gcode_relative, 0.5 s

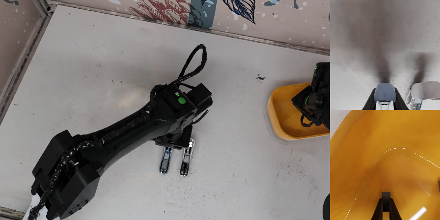R 538 -377 17, 36 -31 -88, -66 -75 0, 11. L 333 25 34, -10 0 -100, -2 -100 0, 25. Camera 157 5 760, 35 7 -93, 21 -98 0

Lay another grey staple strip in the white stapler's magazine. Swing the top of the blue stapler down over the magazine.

T1 G91 G1 X-9.7 Y0.0 Z40.8 A-1.2 B1.2 C-0.3 S4.4
T2 G91 G1 X-7.3 Y0.6 Z11.7 A-1.2 B-17.0 C0.3 S13.8
